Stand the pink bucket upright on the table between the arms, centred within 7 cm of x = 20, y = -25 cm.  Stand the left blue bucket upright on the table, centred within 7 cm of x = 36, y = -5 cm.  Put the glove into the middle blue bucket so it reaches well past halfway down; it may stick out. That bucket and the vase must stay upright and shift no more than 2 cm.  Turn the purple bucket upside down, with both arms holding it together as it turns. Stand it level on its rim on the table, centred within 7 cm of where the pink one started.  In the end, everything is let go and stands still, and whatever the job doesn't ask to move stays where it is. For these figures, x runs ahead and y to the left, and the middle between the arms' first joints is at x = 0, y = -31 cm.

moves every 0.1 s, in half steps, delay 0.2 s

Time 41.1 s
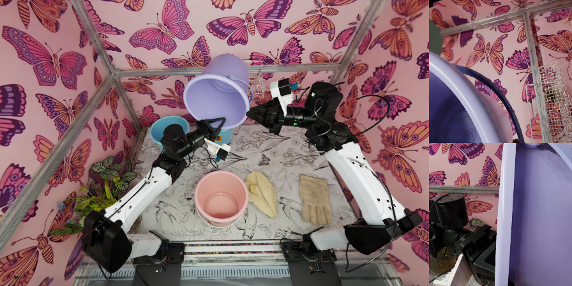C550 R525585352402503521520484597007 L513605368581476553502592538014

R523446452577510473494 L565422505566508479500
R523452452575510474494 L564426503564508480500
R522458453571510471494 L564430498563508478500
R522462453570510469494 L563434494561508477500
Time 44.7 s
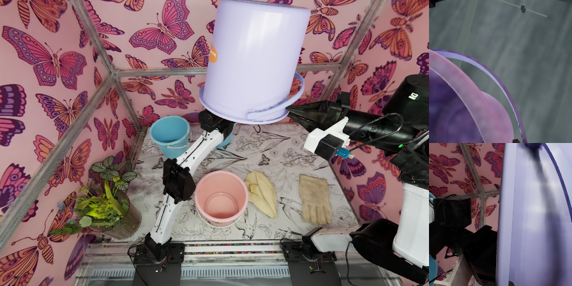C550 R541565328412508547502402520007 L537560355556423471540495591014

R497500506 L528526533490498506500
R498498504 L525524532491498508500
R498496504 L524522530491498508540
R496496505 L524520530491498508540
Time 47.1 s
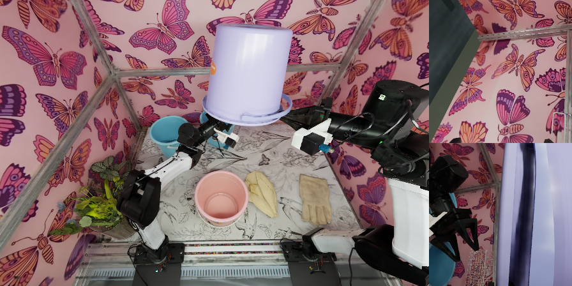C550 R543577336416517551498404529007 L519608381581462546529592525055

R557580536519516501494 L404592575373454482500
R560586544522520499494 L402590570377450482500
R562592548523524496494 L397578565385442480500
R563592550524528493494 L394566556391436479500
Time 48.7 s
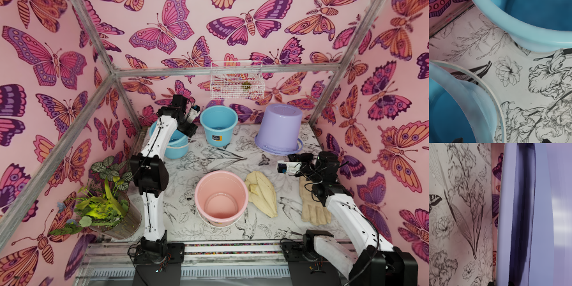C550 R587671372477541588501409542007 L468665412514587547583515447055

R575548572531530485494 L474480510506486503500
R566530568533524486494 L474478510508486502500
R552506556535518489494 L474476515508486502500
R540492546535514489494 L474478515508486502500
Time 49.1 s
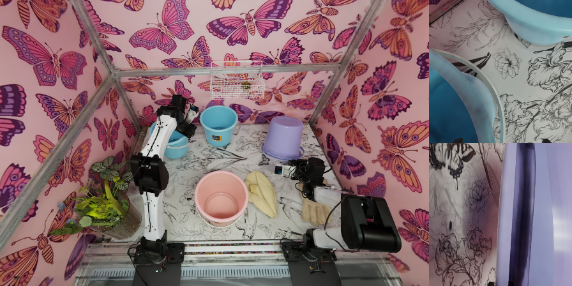C550 R598695381493546588502412547007 L468665411514588545584514447055

R527482528532508491494 L474476515508486502500
R519482517527506494494 L474476515508488502500
R514474508521504497494 L475476517510488501500
R510468506519502496494 L475478517510488501500
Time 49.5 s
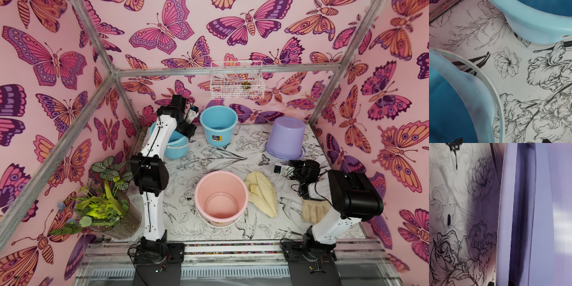C550 R601700386499540592502408540007 L468665411514588545584514447055

R510466506517502497494 L475478517511488503500
R509470504515502498494 L475478517509488504500
R508474502512502498494 L475478517509488504500
R507476501511502499494 L475478517511488503500
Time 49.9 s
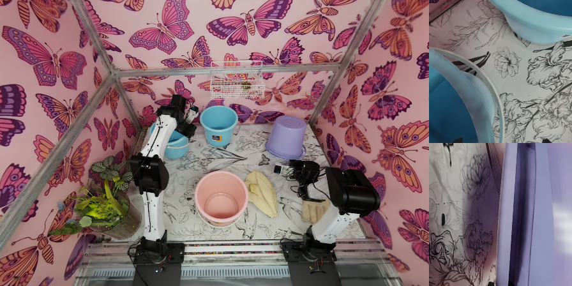C550 R602699386499537593501407537007 L468665411514588545584514447055

R509478500511502499494 L475478517510488501500
R509478500511502499494 L475478517510488501500
R507478501511502499494 L475478517510488501500
R507478501511502499494 L475478517509488504500
R507478501511502499494 L475478517511488503500
R507478501511502499494 L475478517511488503500
R507478501511502499494 L475478517510488501500
R507480501509502500494 L475478517508488502500
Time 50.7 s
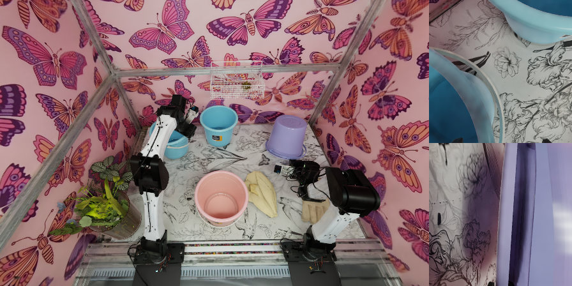C550 R602699386499536593501407536007 L468665411514588545584514447055

R505484502506502499494 L475478517509486504500
R503488501 L475478517511488503500
R500492500 L475478517511488503500
R500492500 L475478517510488501500
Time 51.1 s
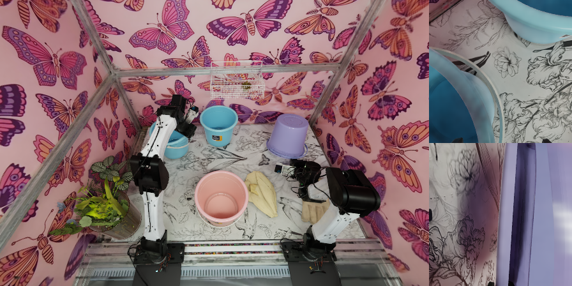C550 R603697387500533594501406533007 L468665411514588545584514447055

R500492500 L475478517510488501500
R500492500 L475478517510488501500
R500492500 L475478517511488503500
R500492500 L475478517511488503500
R500492500 L475478517509488504500
R500492500 L475478517509488504500
R500492500 L475478517511488503500
R500504500 L467504519510488501500
R500516500 L461530520510488501500
R500530500 L462548519511488503500
R500542500 L465538524517488502500
R499542498 L470506533523488501500
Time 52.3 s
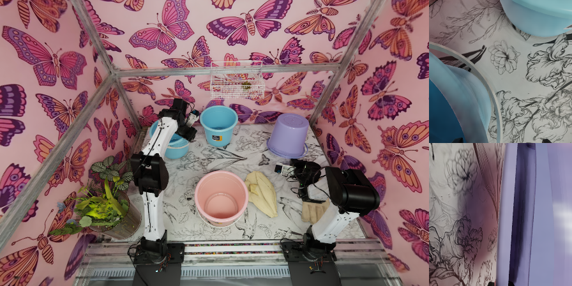C550 R603698387500532595501405532007 L467677409513591539584511446055

R500532500 L472486536528490500500
R499520503 L472480536525490500500
R500520500 L472486527519490501500
R500516500 L471486526514488501500
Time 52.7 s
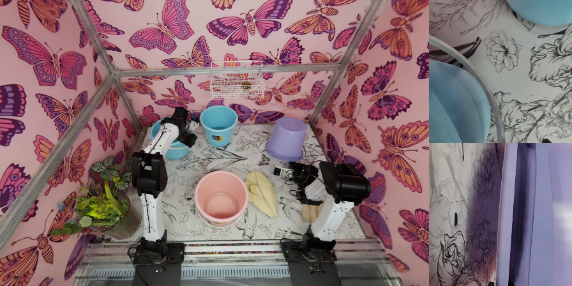C550 R603704387500532595501405532007 L467682410513589543584513447055

R499514498 L471484521513488502500
R499512498498500501540 L470486517510488501460
R499512498498500501540 L469486515508488502460
R498516497496500500532 L468486513506490503463
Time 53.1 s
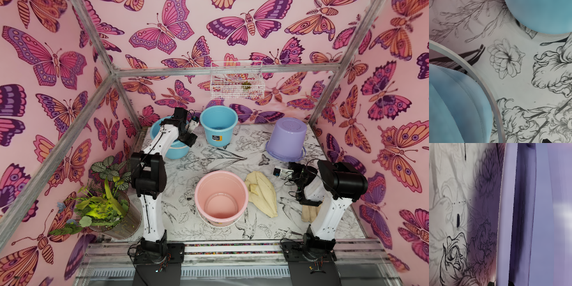C550 R603704387501530595500405530018 L467681412514588546584514448036

R499524494491500500506 L472490511505490502483
R499528494489498501500 L475492509504490500485
R498530492489498501500 L481494506503490498486
R498530492489498501500 L481494506503490498486
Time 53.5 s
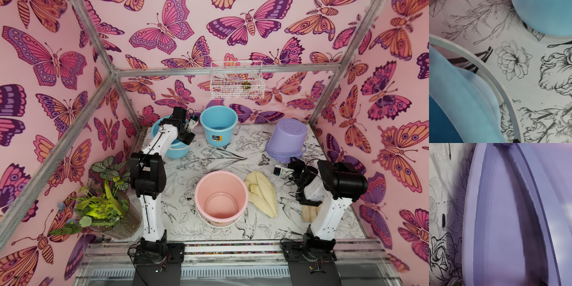C550 R603702388501528596500404528050 L465680412512587548584517448014

R498530492489500501500 L481494506503490498490
R498530492488500502500 L483468503503490498490
R498530492488500502500 L483442498502492499490
R496522477488498502500 L493430456503498498490
R496516461488498502500 L502418418506504499490
R496506449488500502500 L510426379509512500490
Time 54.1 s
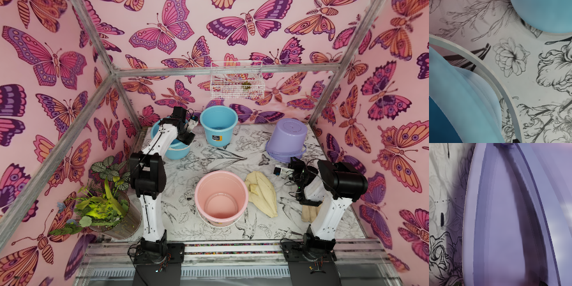C550 R603703387501528596500404528050 L465679410513589544584514448014

R496494449489500501500 L515422365516518500490
R495496459485500502500 L524428364521526500490
R497514463474500503500 L524442372522528499490
R498530460462502506500 L521460382521526497490
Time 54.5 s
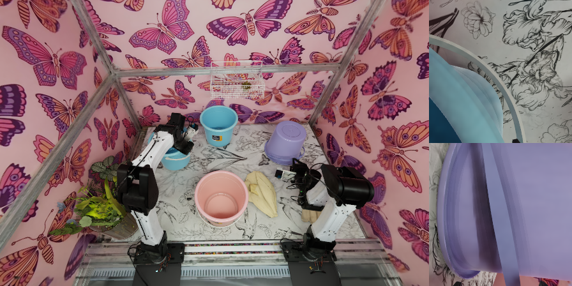C550 R603697381502525597500403525050 L468675385517591539579511440014

R498540455451506507500 L521472387520524498490
R500548452442508507500 L518488414520518498490
R505554451436510509500 L516500438520514498490
R510558453432510509500 L507506480520506498490
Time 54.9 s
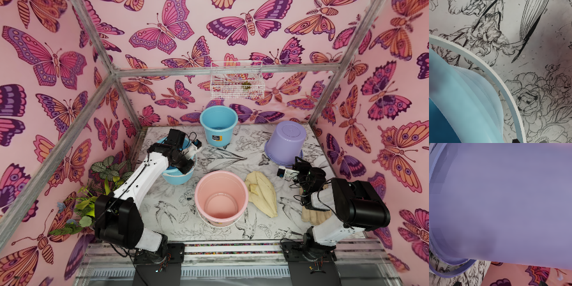C550 R604691377504531595501405531050 L472675361524590536569511429014

R511560450428512511500 L502506508520500498490
R514562444420512513500 L501498527521498497490
R521560440416514513500 L501500527520496498490
R527556434412516515525 L501498522515496498490
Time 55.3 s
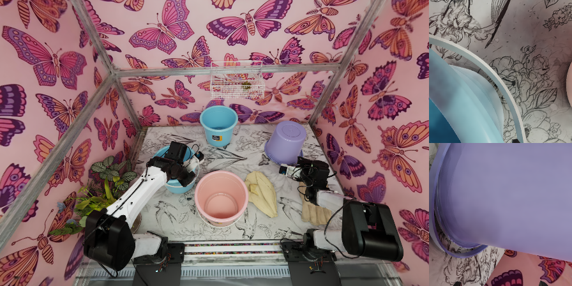C550 R605689375507549587504413549050 L473680355525589538566513426014

R527554430408516516525 L500494521512496498490
R528558424401516520513 L501494522510496497537
R530562419393516522500 L501494522510496497537
R533564412388516525500 L500494521510496497527
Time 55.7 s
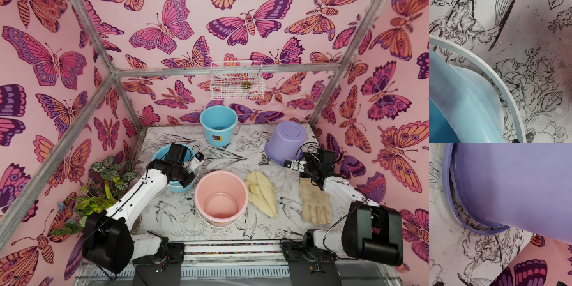C550 R612687374512572568512431571074 L473680355525588540566515426022

R532558406384514527500 L499490519508496498500
R534552402383512529500 L498462517508496498500
R537544399383510532500 L495436516508496498500
R532536394394508532500 L493392516508494498500
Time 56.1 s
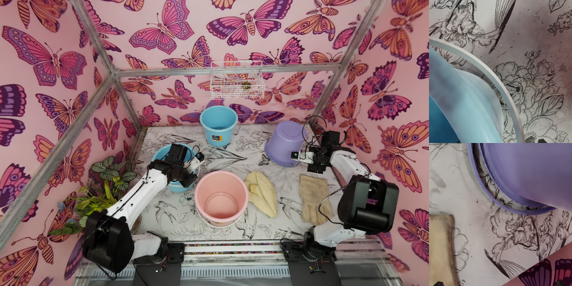C550 R623690374509594533524466591074 L474681356525588540566515426049

R523528395407504530500 L489358513508492498500
R496518396427500525500 L462354494506482499500
R477508407446496522500 L435372470500470500500
R465504419458496519500 L396416442495462503500
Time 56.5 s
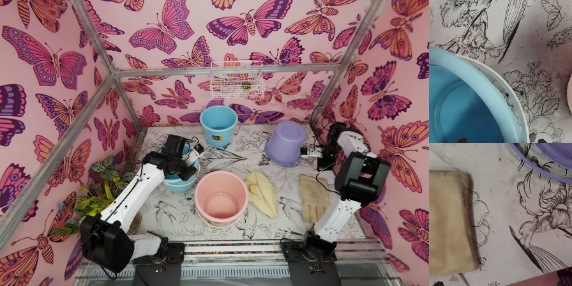C550 R633694371503600501532498595074 L474662358527585545566518427049

R469502433465496515500 L370438424495460503500
R472502442469496515500 L368460425498468504500
R475502448471496514500 L385472432500480504500
R476502449473496513500 L433484455
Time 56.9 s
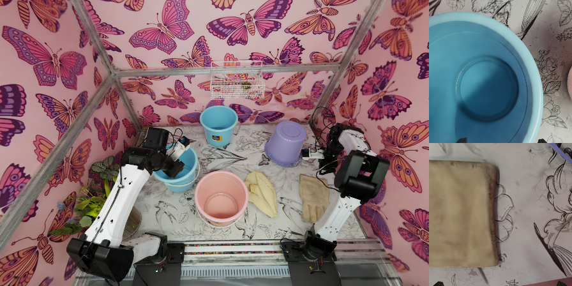C550 R632694367500600495532505595074 L457652350518586547579516441049

R474504450473498513500 L472492475
R474504450473498513500 L494494490
R474504450473498513500 L498492497
R474504450473498513500 L496492498
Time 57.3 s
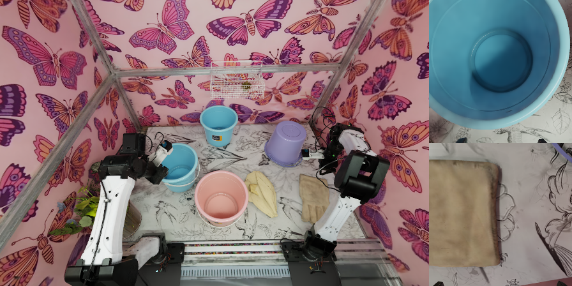C550 R632694367500600495531505595074 L448651345516587547581516444049

R476504449473498513500 L495492498
R476504449473498513500 L494492501
R475504452475498512500 L494492501
R477504456476498511500 L494492501
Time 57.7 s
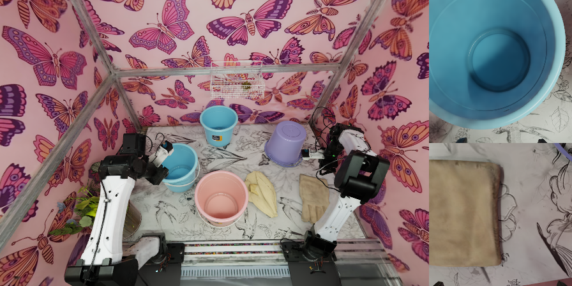C550 R632693366500600493531506595074 L449651345516587546580515443049

R478504457476498511500 L494490501
R477506456476498511500 L493492499
R478504457476498511500 L494492501
R478504457476498511500 L496490500
R477506456476498511500 L496492500
R477506456476498511500 L496492500
R478506457476498511500 L494492501
R478506457476498511500 L494492501
R478504457476498511500 L494492501
R478506457476498511500 L496492500
R478506457476498511500 L496492500
R478504457476498511500 L496492500
R478504457476498511500 L496492500
R478506457476498511500 L496492500
R478504457476498511500 L494492501
R478506457476498511500 L494492501
R479534455476498511500 L496492500
R479562455476498511500 L496492500
R479588455476498511500 L496492500
R480602456476498511500 L496492500
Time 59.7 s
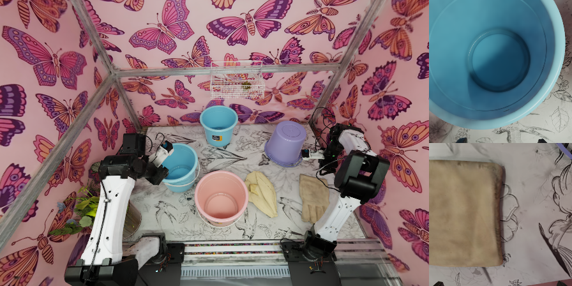C550 R632696366500600493531507595074 L449651345517587546580515443049

R484592463480498509500 L496492500
R486580467482498508500 L496492500
R486558467484498509500 L496492500
R485546465484498509500 L496492500
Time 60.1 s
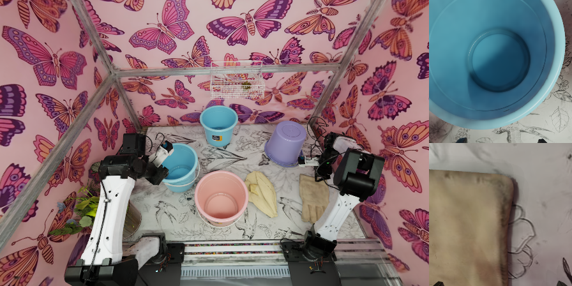C550 R631709364499600490531510595074 L449651345517587546580515443049

R483530461483498510500 L496492500
R481522458480498509500 L496492500
R481520458478498510460 L496492500
R480520456478498510460 L496492500
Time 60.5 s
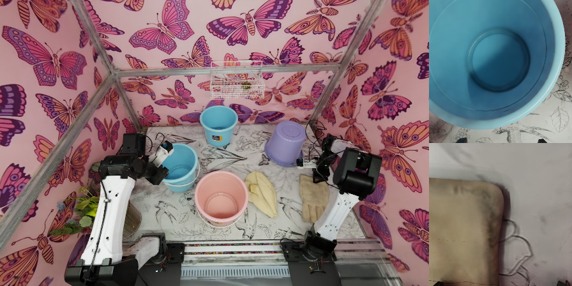C550 R631712365499600492531508595074 L449651345517587546580515443049

R482520460481498511460 L494492501
R484520468483498510465 L496492500
R483522461481498511473 L496492500
R477524447475498512493 L496492500
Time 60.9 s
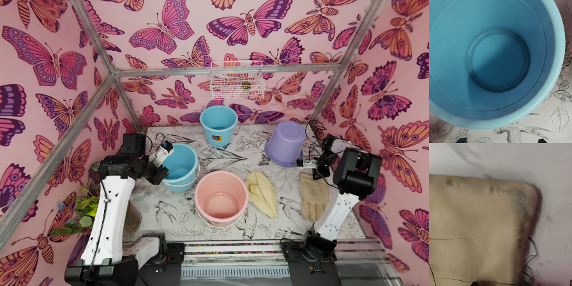C550 R632712366500600494531506595009 L449651345517587546580515443049

R475524448475498512493 L496492500
R477524447475500512493 L496492500
R475498443475500512493 L496492500
R474474439475500512493 L494492501
R471432433476498511493 L494492501
R470392427480496509493 L496492500
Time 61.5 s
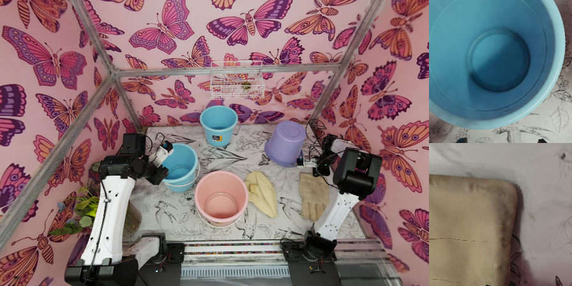C550 R632712366500600493530506595009 L449651345517587546580515443049

R454346439492492502493 L496492500
R438320452502486496493 L497492499
R414320466512480493493 L496492500
R393332478514476492493 L496492500
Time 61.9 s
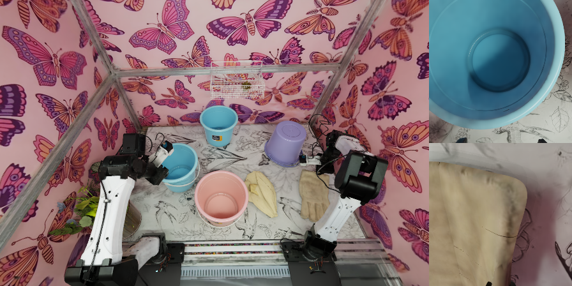C550 R630694364503600498529501596009 L449650345517587547580516443049

R384352485520476491493 L497494502
R387362491524478489493 L498492501
R390370496530478488493 L498492501
R391370507537478488493 L496492500
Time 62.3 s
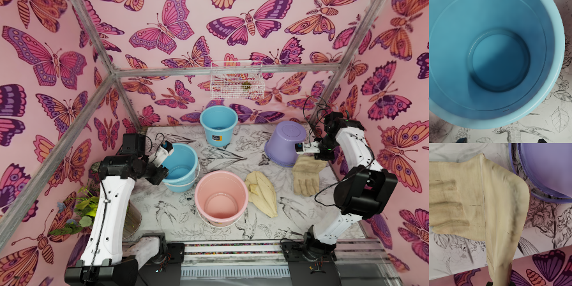C550 R614668369510597520513479597009 L449650345517587547580516443049

R392376516544478489493 L494492501
R393378526552478491493 L496492500
R392382541559478494493 L497492502
R393380551564478498493 L497492502
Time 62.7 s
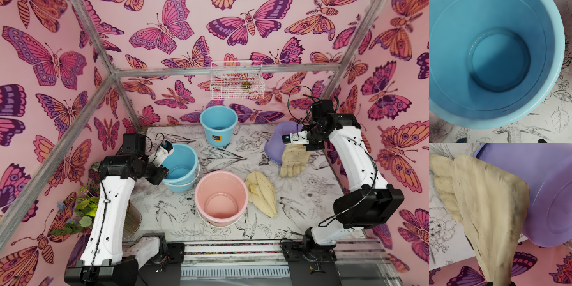C550 R595648376510588547495453588009 L449650345517587547580516443049

R390378562568478503493 L496494500
R387374569571478508493 L497492502
R380374573571478512493 L497492502
R378378576573476516493 L497492502
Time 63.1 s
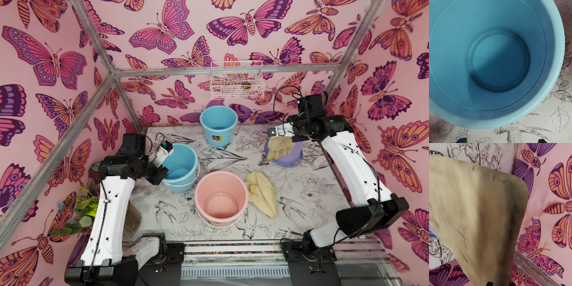C550 R576632386500567574483427566008 L449650345517587547580516443049

R373386581568476519493 L496494500
R370400587565478521493 L497492502
R362416597558478522493 L498492501
R357414597555478524493 L497492502
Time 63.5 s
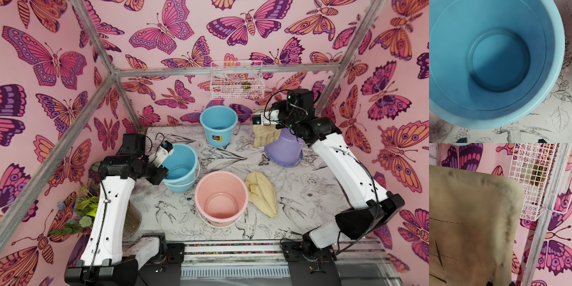C550 R557615398484536592485407534008 L449650345517587547580516443049

R358408594554480527493 L497494502
R360406589551480529493 L496494500
R370428576542484525493 L497494502
R381456565532486521493 L497494502
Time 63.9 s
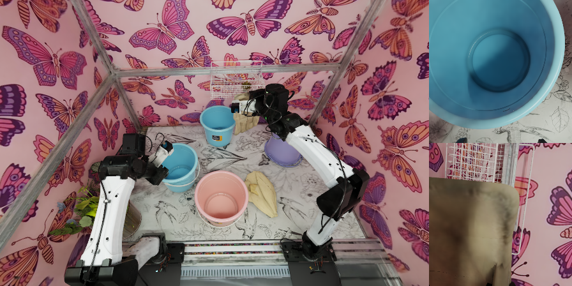C550 R534607416473511596493401510008 L449650345517587547580516443049

R406480544519490512493 L498494501
R424490529511492507493 L497494502
R448492513505496504493 L497494502
R460492507 L497494502
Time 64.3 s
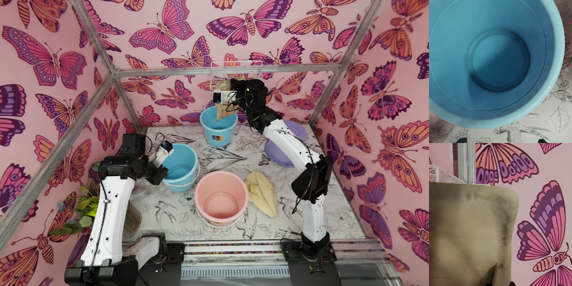C550 R518603426467496594501400496008 L449650345517587547580516443049

R473502501 L497494502
R480514502 L497494502
R486528503491500496493 L497494502
R486528503491500496493 L498494501
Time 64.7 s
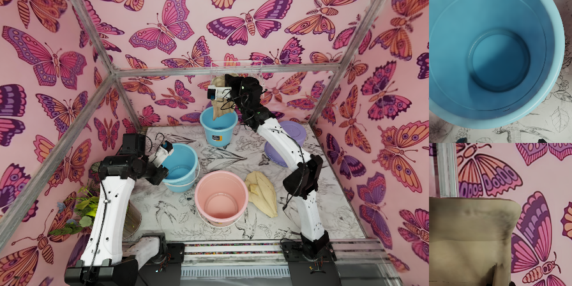C550 R514598427466490593504400491008 L449650345517587547580516443049

R486528503491500496493 L497494502
R486528503491500496493 L497494502
R486526503491500496493 L496494500
R486526503494500497493 L497494502
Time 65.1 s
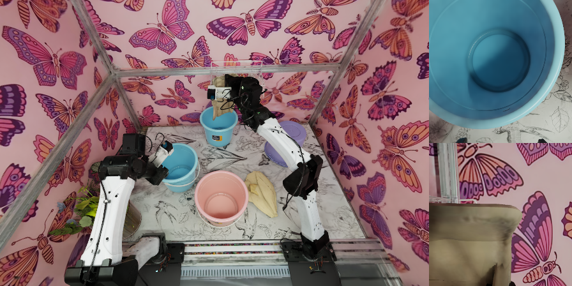C550 R514599427466491594503400492008 L449650345517587547580516443049

R486526503494500497493 L497494502
R486526503494498497493 L497494502
R486526503494498497493 L497494502
R486526503494498497493 L497494502
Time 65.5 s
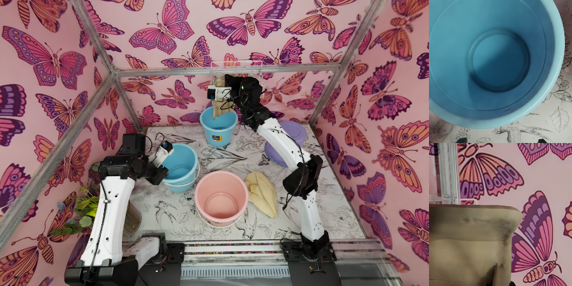C550 R514599427466491594503400492008 L449650345517587547580516443049

R486526503494498497493 L497494502
R486526503494498497493 L497494502
R486526503494498497493 L497494502
R486526503494500497493 L498494501
R489522504494500497493 L497494502
R495516503495500498493 L497496502
R501506502 L497496502
R504496500 L497496502
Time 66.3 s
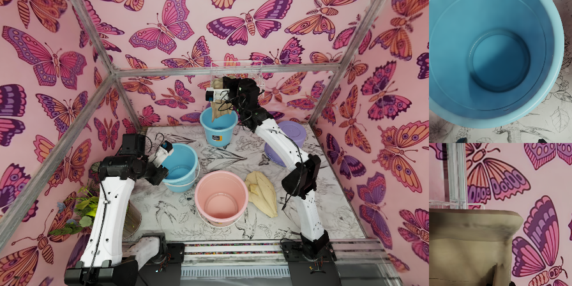C550 R512603427465494593502400494008 L449650344517587547580516443049

R505492497 L497496502
R505494497 L497496502
R505494497 L497496502
R506494499 L497496502
R506494499 L498496501
R502510499495506498493 L499496503
R497524502489510497493 L499496503
R491548505485516497493 L499496503
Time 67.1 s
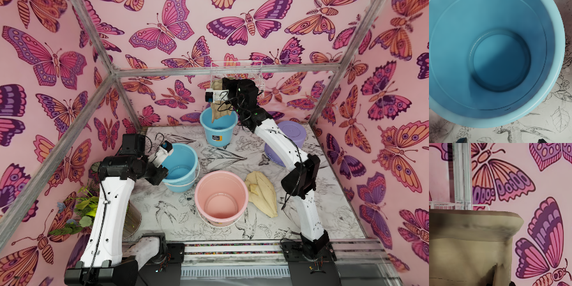C550 R512603427465495594501400495008 L448650344516587547580516443049

R487564505484520495493 L499496503
R489580509487528498493 L499496503
R493590511493536499493
R497600515494536501493 L499496503
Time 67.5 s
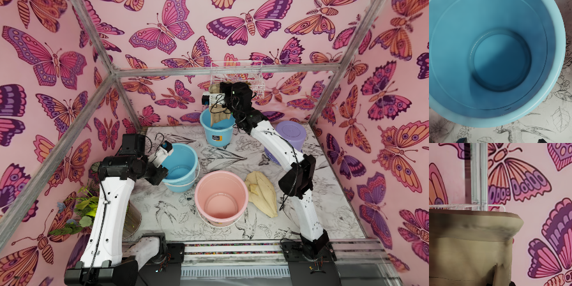C550 R509611427472502596498400501008 L448650344516587547580516443049

R502598515498532504493
R511588512496526505493
R517576509497522506493
R517566506493514508493
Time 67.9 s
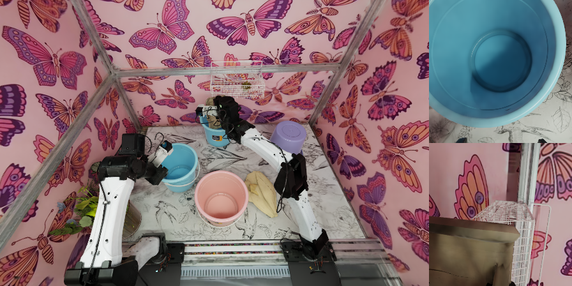C550 R506631428485510598494401509008 L448650345516586548580517443049

R513570506489508509493
R510580513479498507493
R510584522471494505493
R508588526461488499493
